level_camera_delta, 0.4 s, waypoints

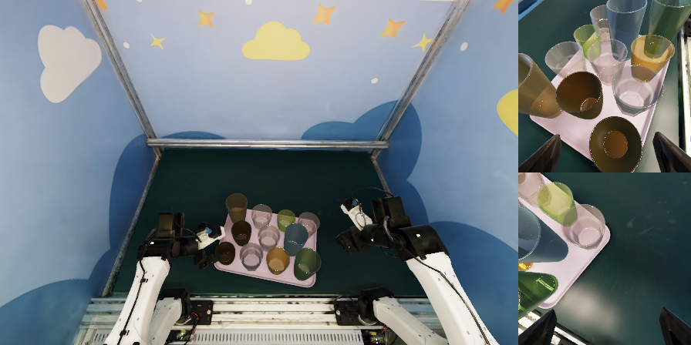R 307 683 312, -24 86 44, 87 -1 49, 96. L -116 735 294, 77 56 30, 30 9 -95, 87. Camera 879, 1 77 64, 100 -2 0

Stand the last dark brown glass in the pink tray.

R500500500500500500501 L441456513474431523510
